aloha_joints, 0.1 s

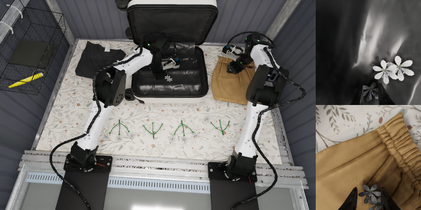R joints -9 142 122 -56 -13 -54, 534 -358 39, 28 19 -94, 71 -71 7, 34. L joints -30 143 123 -54 5 38, 470 15 40, 21 -23 -95, -92 -37 -12, 22. Camera -144 1 862, 47 2 -88, 6 -100 0
[-0.527, 2.487, 2.152, -0.937, 0.087, 0.662, 0.24, -0.165, 2.471, 2.123, -0.976, -0.228, -0.940, 0.37]

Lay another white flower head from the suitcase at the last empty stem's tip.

[-0.525, 2.508, 2.137, -0.957, 0.096, 0.662, 0.17, -0.167, 2.477, 2.117, -0.967, -0.227, -0.940, 0.37]
